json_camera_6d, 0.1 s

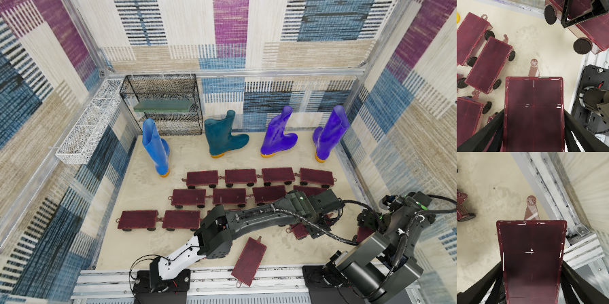R 525 284 756, 10 49 87, 85 41 -33, 75. L 319 253 757, 49 40 78, 32 74 -59, 75. Camera 879, -2 -63 -78
{"right": {"position": [0.525, 0.284, 0.756], "rotation": [0.520, -0.770, 0.370, 0.848, 0.414, -0.331], "gripper": 0.075}, "left": {"position": [0.319, 0.253, 0.757], "rotation": [0.811, -0.538, -0.230, 0.325, 0.740, -0.588], "gripper": 0.075}}

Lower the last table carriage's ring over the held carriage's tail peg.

{"right": {"position": [0.529, 0.252, 0.767], "rotation": [0.819, -0.552, 0.159, 0.543, 0.653, -0.528], "gripper": 0.064}, "left": {"position": [0.339, 0.299, 0.789], "rotation": [0.838, -0.476, -0.268, 0.231, 0.753, -0.615], "gripper": 0.068}}
